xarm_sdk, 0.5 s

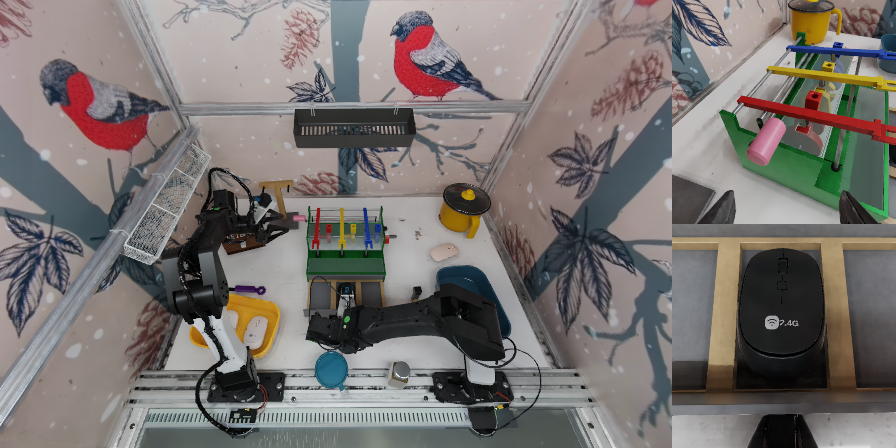R 172 30 40, 60 -1 -80, -2 -100 0, 16. L 426 236 192, 36 -86 -37, -92 -38 -1, 64. Camera -150 55 848, 66 1 -75, 0 -100 -1
right.set_servo_cartesian([171.8, 30.5, 39.9, 179.9, -36.9, -0.9])
right.set_gripper_position(146)
left.set_servo_cartesian([426.0, 235.9, 192.0, -178.6, -68.5, -69.0])
left.set_gripper_position(571)

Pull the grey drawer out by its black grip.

right.set_servo_cartesian([166.4, 30.6, 47.0, 180.0, -36.5, -0.4])
right.set_gripper_position(516)
left.set_servo_cartesian([393.8, 243.9, 179.9, -186.7, -62.2, -55.6])
left.set_gripper_position(620)
